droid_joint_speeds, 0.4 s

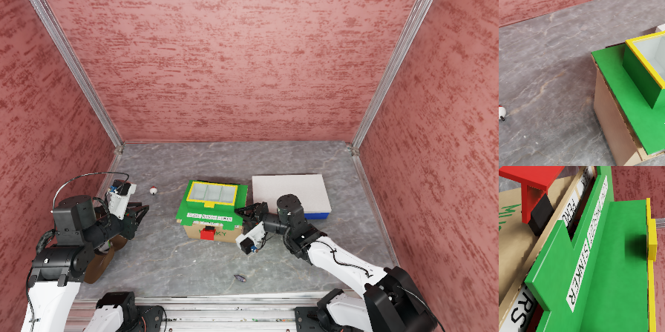R joints 32 70 33 17 -34 -89, 256 -32 186, 36 88 -30, 29 20 94, 33. L joints 3 40 52 -45 23 14, 237 246 269, 78 -37 -51, -42 -91 0, 21. Camera -117 -56 892, 63 0 -77, 0 -100 1

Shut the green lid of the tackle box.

[-0.05, -0.08, -0.05, -0.05, -0.06, -0.02, 0.65, -0.21, -0.13, -0.05, -0.04, -0.30, -0.05, 0.90]
